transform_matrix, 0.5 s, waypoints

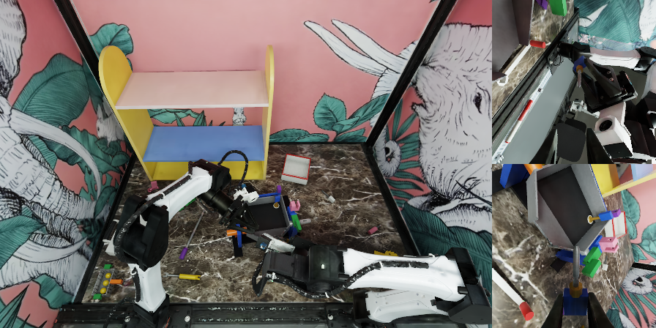R 161 -96 188, 72 3 -69, 65 -39 65, 21. L 200 19 211, -53 -78 -32, -2 -36 93, 27. Camera -112 36 878, 64 0 -77, -1 -100 0
right matrix: 0.257 0.646 0.719 0.161 0.919 -0.394 0.025 -0.096 0.300 0.654 -0.695 0.188; gripper: 0.021
left matrix: 0.846 -0.021 -0.533 0.200 -0.503 -0.364 -0.784 0.019 -0.177 0.931 -0.319 0.211; gripper: 0.027

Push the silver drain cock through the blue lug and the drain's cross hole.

right matrix: 0.121 0.598 0.792 0.144 0.927 -0.353 0.125 -0.085 0.355 0.719 -0.598 0.198; gripper: 0.000
left matrix: 0.793 0.138 -0.593 0.187 -0.518 -0.360 -0.776 -0.009 -0.320 0.923 -0.214 0.216
